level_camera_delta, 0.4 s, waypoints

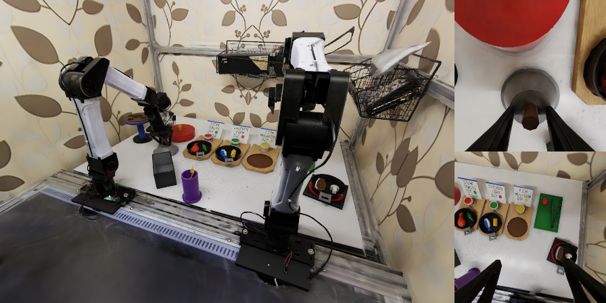R 205 248 672, 9 84 53, 98 0 -17, 93. L -299 480 876, 10 97 22, 91 0 -40, 51. Camera 533, 0 52 85, 100 0 0

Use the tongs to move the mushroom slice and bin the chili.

R504501501504501499500 L501480504507500497501
